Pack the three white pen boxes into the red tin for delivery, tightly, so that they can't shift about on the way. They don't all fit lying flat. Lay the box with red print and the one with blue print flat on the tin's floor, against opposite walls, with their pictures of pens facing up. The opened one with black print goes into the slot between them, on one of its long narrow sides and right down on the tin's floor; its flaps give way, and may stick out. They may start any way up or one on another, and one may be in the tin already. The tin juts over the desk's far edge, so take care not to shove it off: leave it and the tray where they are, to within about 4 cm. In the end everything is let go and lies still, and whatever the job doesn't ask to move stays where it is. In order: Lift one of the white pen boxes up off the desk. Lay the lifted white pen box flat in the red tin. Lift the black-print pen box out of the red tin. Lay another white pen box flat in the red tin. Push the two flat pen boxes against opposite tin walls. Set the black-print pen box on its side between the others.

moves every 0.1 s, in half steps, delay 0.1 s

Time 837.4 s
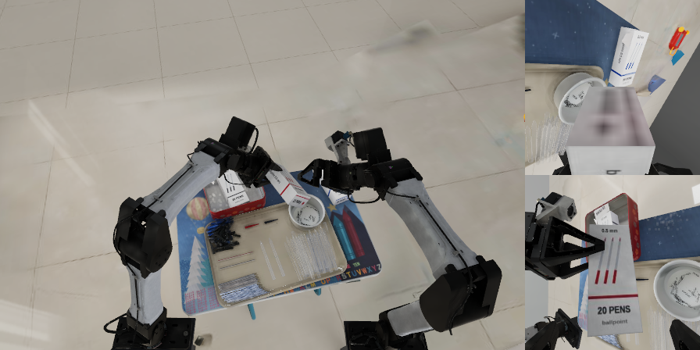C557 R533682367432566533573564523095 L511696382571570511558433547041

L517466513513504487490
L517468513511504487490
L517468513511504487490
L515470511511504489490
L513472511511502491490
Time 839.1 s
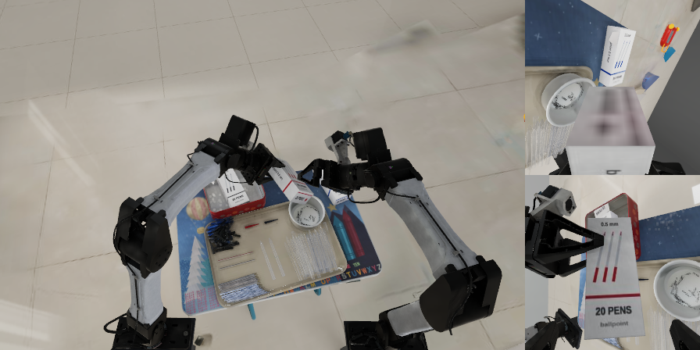C557 R533682367432566533573564523095 L513694383574566513555429543041

L500488500
L500488500
R481510512496504500500 L500490500
R466518521494506500500 L500490500
R464522527494506500500 L500490500
R471532534496508498500 L500490500
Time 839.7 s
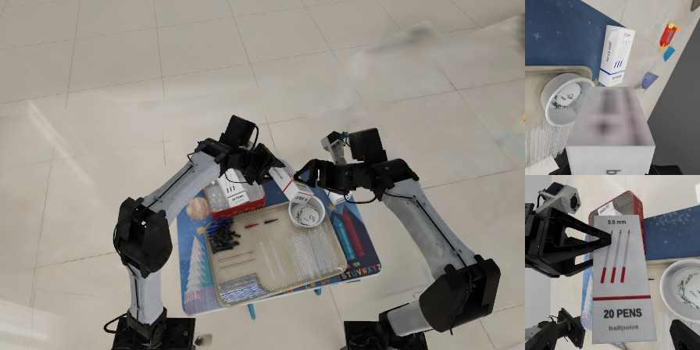C557 R528683367431565531572566523095 L513694383574566513555429543041

R479532536498508496500 L500490500
R481528534500508496500 L500492500
R488524527500506496500 L500492500
R492524527500506496500 L500492500
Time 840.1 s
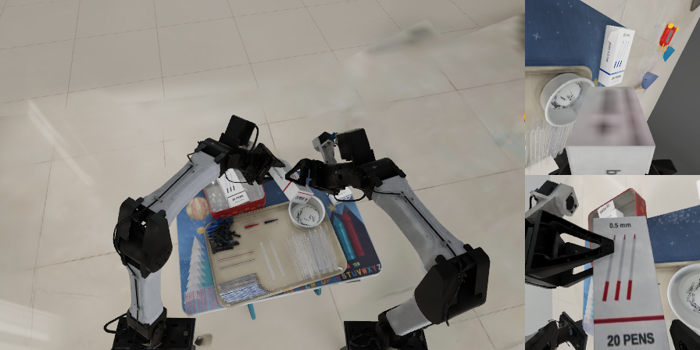C557 R525686370431566531572566521095 L513693383575565513555428543041

R494524525500506496500 L500492500
R490528523500504496500 L500492500
R490532521500504496500 L498492500
R490534521498504496500 L500492498
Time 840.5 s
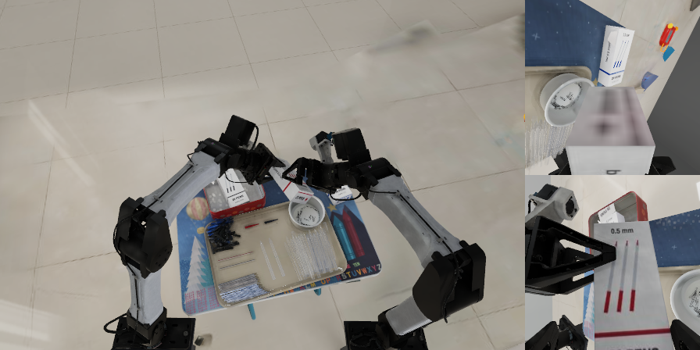C557 R523686371431565532572566521095 L513693383575565513555428543041

R492532521498504494500 L498492500
R496526520498504494500 L498492500
R499522518500504496500 L498492500
R501516516500504496500 L498492500
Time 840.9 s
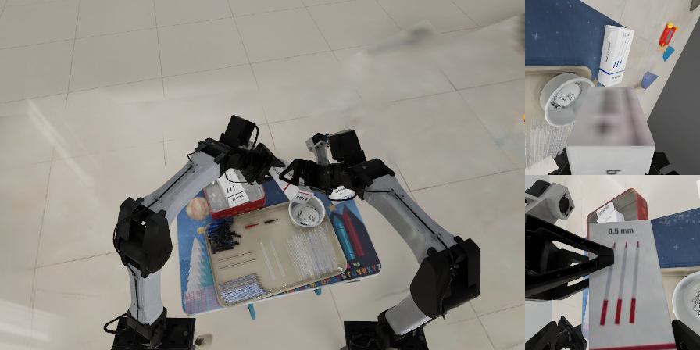C557 R522689372431566531572566520095 L513693383575565513555428543041

R503514516500504496500 L500492500
R503516514500504496500 L500492500
R503516514500504496500 L498492500
R503516514500504496500 L498494500
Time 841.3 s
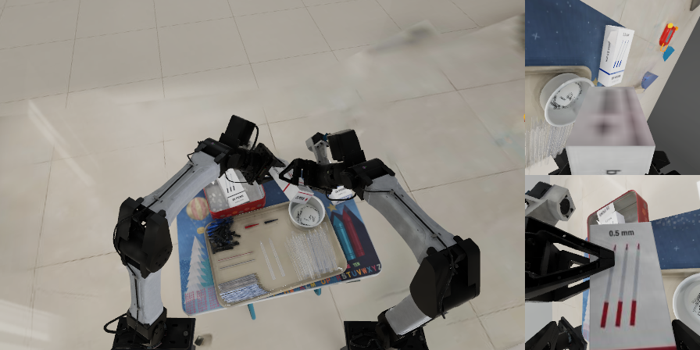C557 R522688372431565532572566521095 L513693383575565513555428543041

R503518514498504494500 L498492500
R505518512498504494500 L498494500
R503516510498504496500 L498494500
R503512510 L498494500
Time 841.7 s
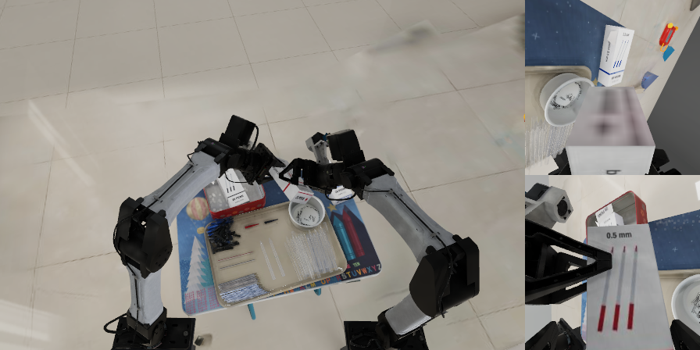C557 R522689373432566532573566520095 L513693383575565513555428543041

R503512508 L498494500
R503512508 L498492500
R503512508 L500494500
R503512508 L500494498
R503512508 L500494500
R503512508 L498494500
R503512508 L498494500
R503512508 L498494498
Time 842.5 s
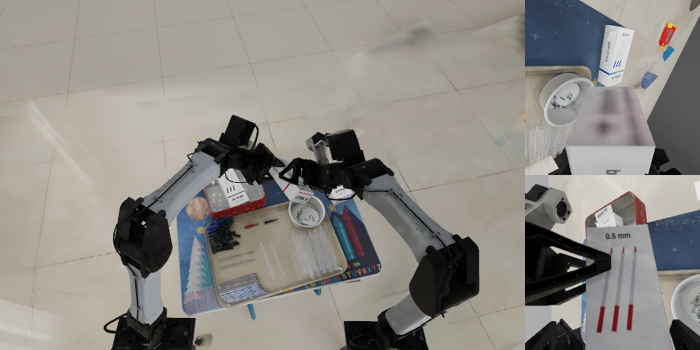C557 R522689373432566533573566520095 L513693383575565513555428543041

R502510506 L500494498
R502504504 L500494498
L498492500
L498492500
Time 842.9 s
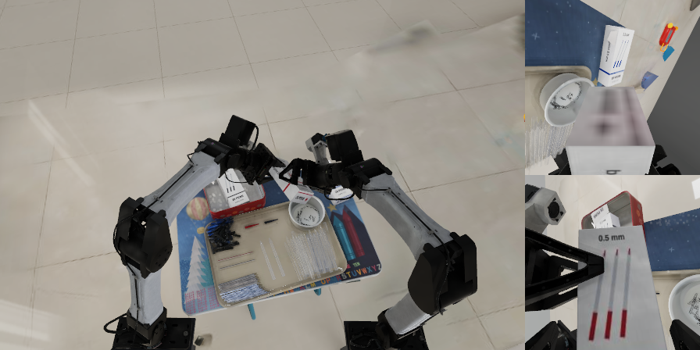C557 R522691373433567532574565519095 L513693383575565513555428543041

L498492500
L500492498
R500498500500500500460 L500492498
R500498500500500500460 L500494498
R500498500500500500460 L498494500
R496494498502498502460 L500494500
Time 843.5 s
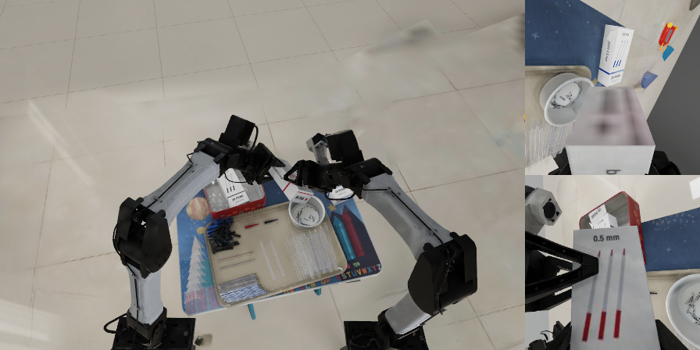C557 R523691374434567533574564518064 L513693383575565513555428543041

R496494498502498502460 L500494500
R496494500502498502460 L500494500
R496494498 L500494500500500500540
R496494498 L500494500500500500540
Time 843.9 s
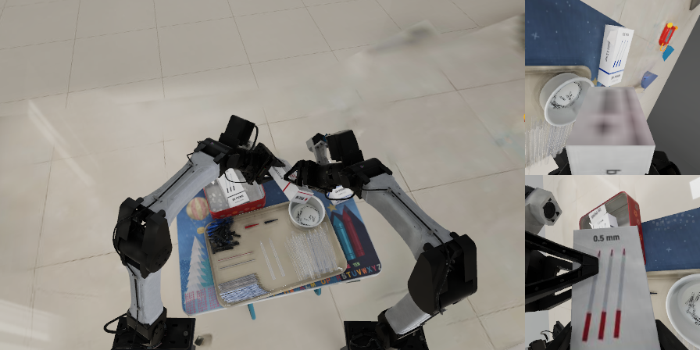C557 R523691374434567533574564518063 L513693383575565513555428543046

R496494498 L500496500500500500540
R496494498 L498496500500498502518
R496494498 L496498500500498502513
R496494498 L496498500500498504505
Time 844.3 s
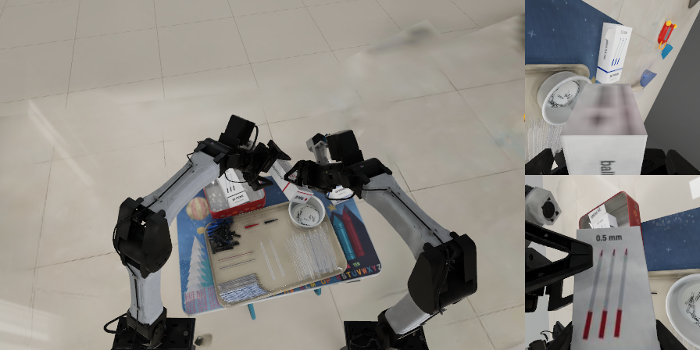C557 R523691374434568533574564518063 L513693383576564512554427542094

R496492498 L496498500
R496492498 L496500500
R496492498 L496500500
R496492500 L496500500
R496492498 L496500500
R496492498 L473480494
R496492500 L451462488
R496492500 L453462488
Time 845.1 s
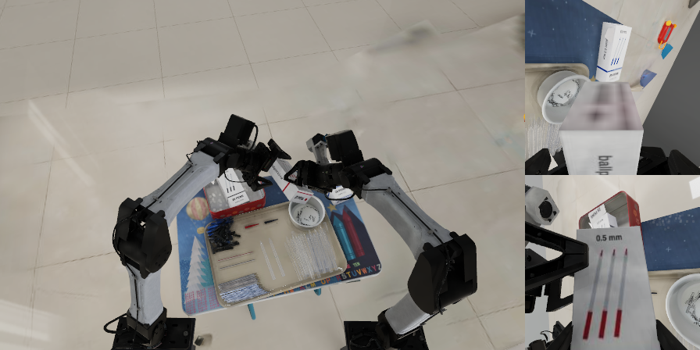C557 R523691374434568533575564518063 L512691382575564512555428542094

R521486490502500494490 L439472493501498514500
R549480482503502488490 L432496498500498528500
R574472476502504480490 L434526501499498538500
R592458470508506477490 L436548505498496546500
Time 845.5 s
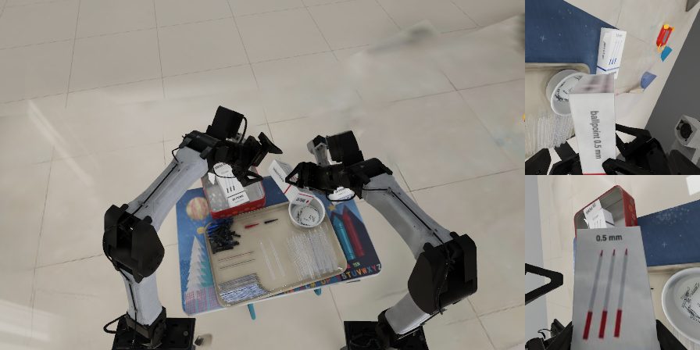C557 R526693372437572531578561515063 L504683382572568516558429540094

R588448471510506477490 L446562506496496546500
R584444471512504477490 L445578513494494553500
R582448471510502477490 L441594517493494559500
R562458479509500483490 L433600519493492565500
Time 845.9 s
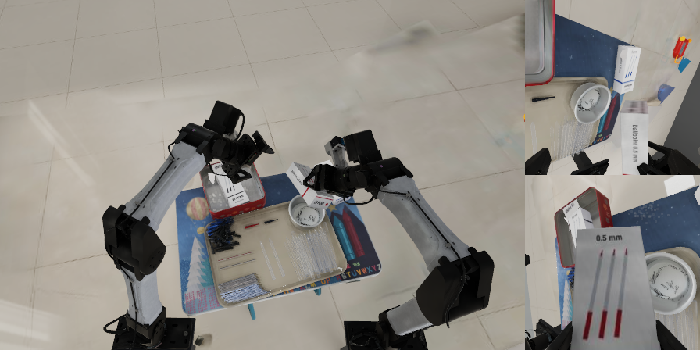C557 R539689368447577534584552513063 L498686384558579519569440539094

R539466485509498489490 L431598518495492567500
R517472489507496493490 L431592516496494569500
R509470493510498497490 L431590516498494568500
R508468497510498497490 L429588518498494568500
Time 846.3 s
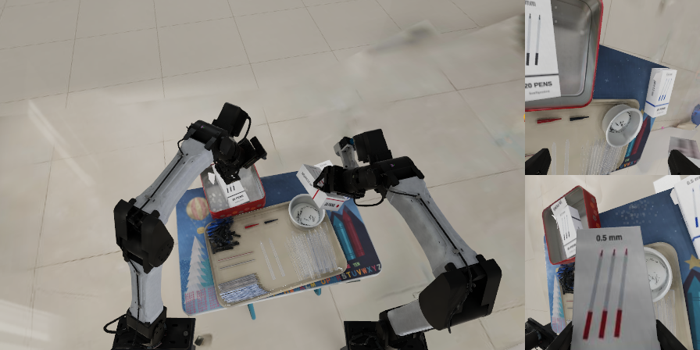C557 R543688366450580533587549512063 L491695387535591522581459541094

R508468497510498499490 L425588516496494571500
R506468498510498499490 L427590516496494569500
R506466498510498499490 L429590514497494564500
R506466498510498499490 L437582509497494556500
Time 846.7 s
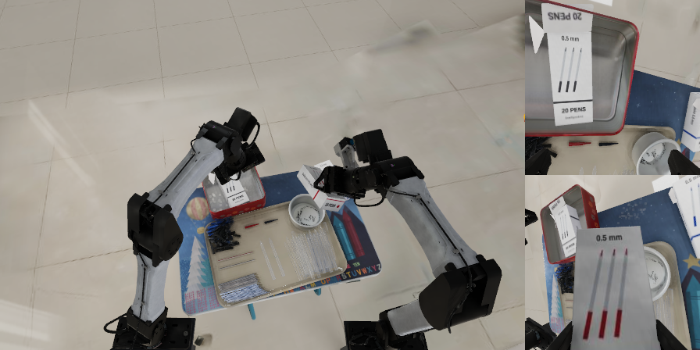C557 R543689366451580533587548512063 L484704390510596524588480542094

R506466500510498499490 L446578504494496545500
R506466500510498501490 L458576501493496537500
R506466500510498501490 L466576497492498529500
R504466500510498501490 L472572496492498525500
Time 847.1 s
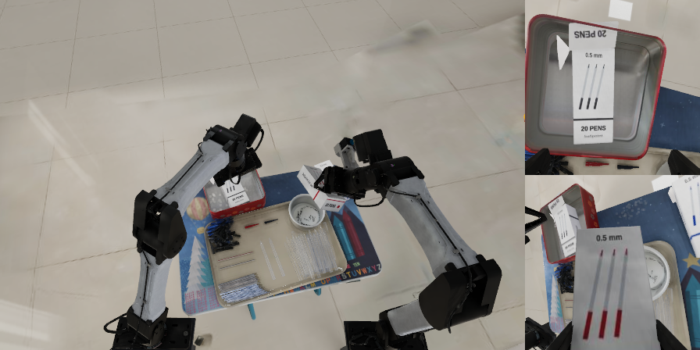C557 R543689366451581533587548512063 L480710391498597525590491543094

R504466500510498501490 L476564498492500523500
R504466500510498501490 L478558500494500521500
R504466500510498501490 L478560498494500521500
R504466500510498501490 L475564494492500521500
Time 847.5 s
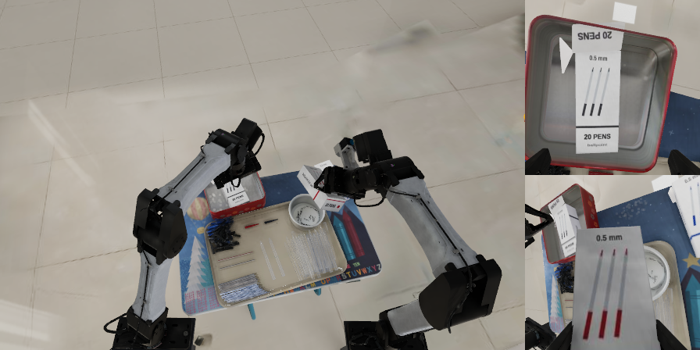C557 R543688366451580533587548512063 L479713392495596526590493543094

R504468500510498501490 L477558494492500521500
R504476500508498499490 L480550496491500519500
R504488500 L479546494491498519500
L479546492491498519500
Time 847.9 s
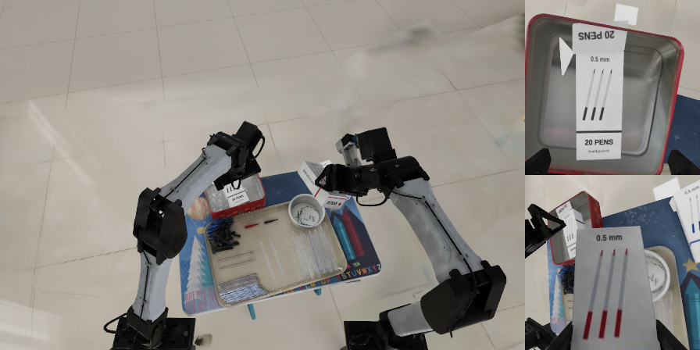C557 R543684366450579537587548516063 L478715392494596526590494543094

L479544492489498517500
L479544492489498517500
L479544492489498517500
L479544492489498517500
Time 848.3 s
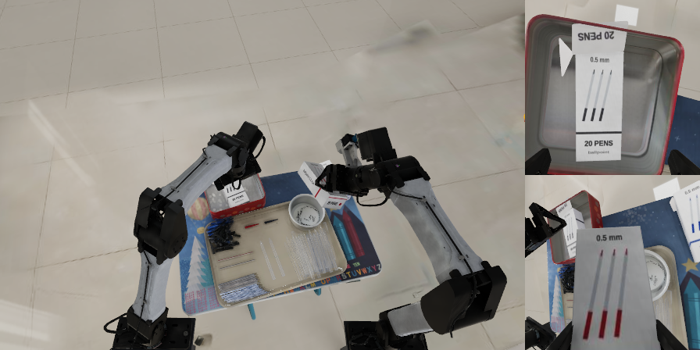C557 R543684366450579536587547516063 L478715392494596526590494543094

L479542492489498517500
L479542492491498517500
L481536491491500515500
L483526489493500513500
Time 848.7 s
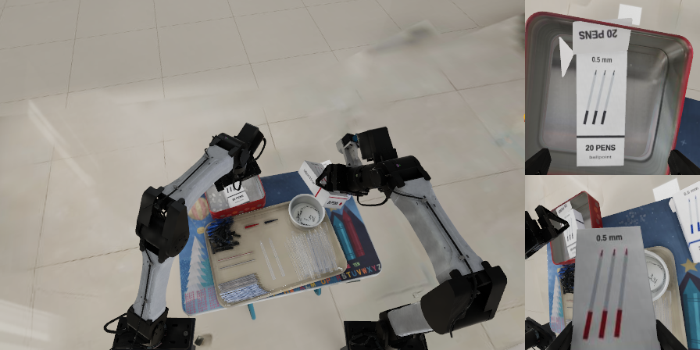C557 R544684366450579536587547516063 L478718392492596525590496544094

L483524489493500511500
L483524489493500511500
L483524489493500511500
L485524489493500511500
L485524489493500511500
L485520491495500510500
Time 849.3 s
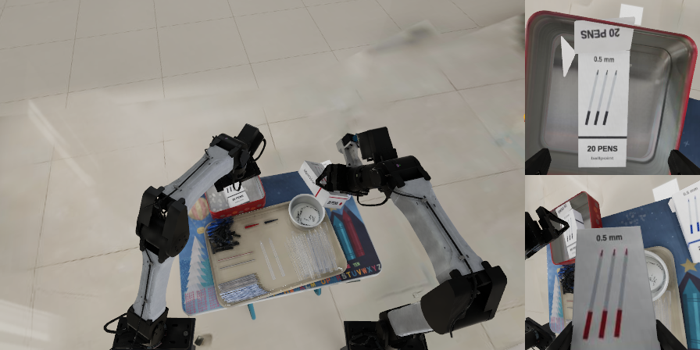C557 R544684366451579537587547516063 L477718392491596525590497544094

L487520493495500510500
L487520493495500508500
L489518493495500508500
L489518493495500508500
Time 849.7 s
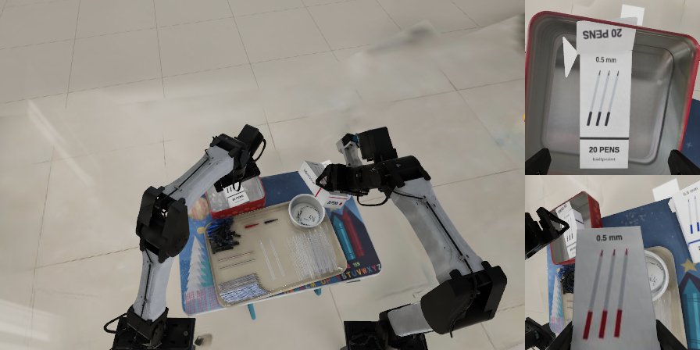C557 R544684366451579537587547516063 L477719392490596525590498544094

L489518493495500508500
L489518493495500508500
L489518493495500508500
L489518493495500508500
L491518493495500506500
L493514493494500504500
L498508494
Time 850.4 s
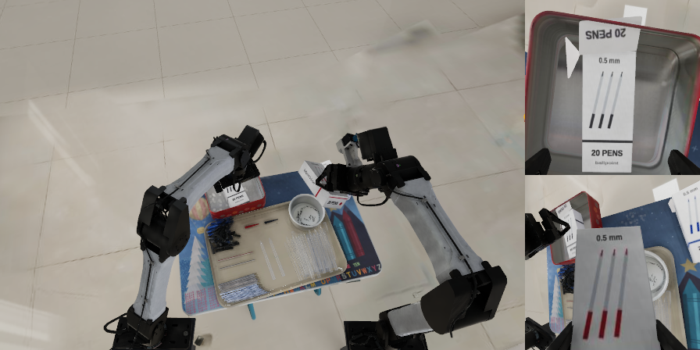C557 R544684366451579537587547516063 L476720391488596524590501544094

L498502496
hold
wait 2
L500530496
L500558494
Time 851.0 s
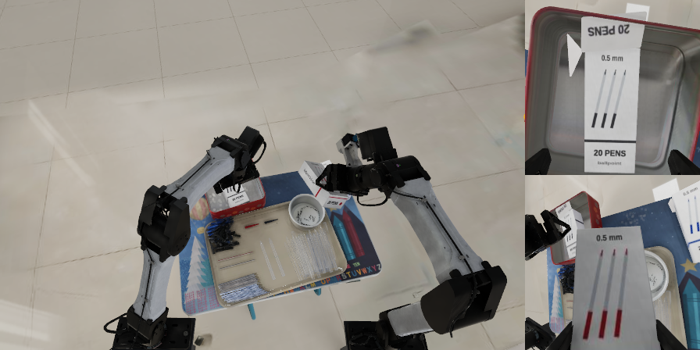C557 R544684366451579536587547516063 L476721391487597523590502544094

L500574496
L506566505
L511558515508500495500
L511556517508500495500
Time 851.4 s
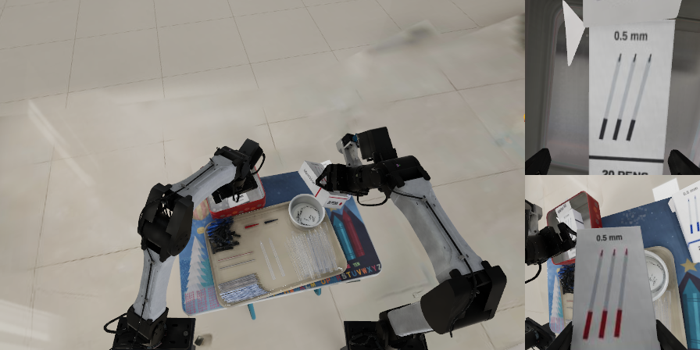C557 R544684366451579536587547515063 L474734388485597519590505544094

L511538515508500495500
L509518513508500495500
L509502513508500495500
L509496511506500498500
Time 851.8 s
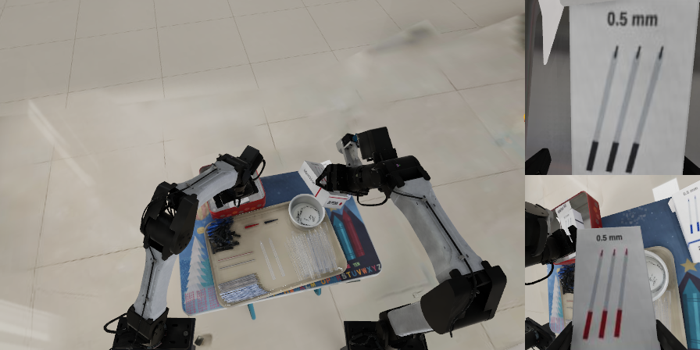C557 R544684366451579536587547515063 L475739388486597520590504544094

L507496507504500498460
L504496506504500498460
L504496506504498498460
L502496504502498498460
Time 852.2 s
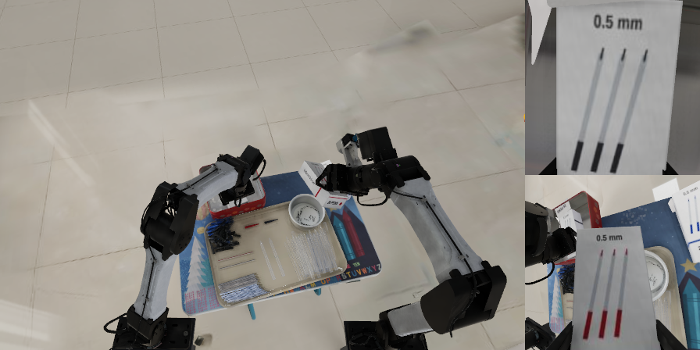C557 R544684366451579536587547515063 L475739389486597521590503543062

L502496504502498500460
L502496504502498498460
L502496506
L502496506
L502496506
L502496506
L502496506
L502496506
L502466506
L502436506
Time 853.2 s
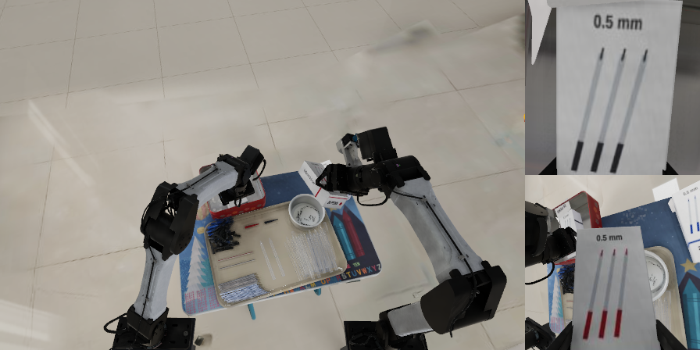C557 R544684366451579536587547515063 L475739389486597521590504543062

L502410504
L502394502
L498406496
L493400491502500500490
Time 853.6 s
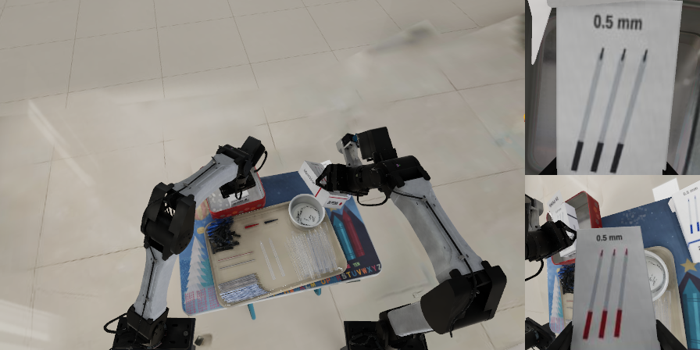C557 R544684366451579536587547515063 L476728391486597521590503543062

L487396489
L487400489
L475398484504504498490
L462400471504508500490
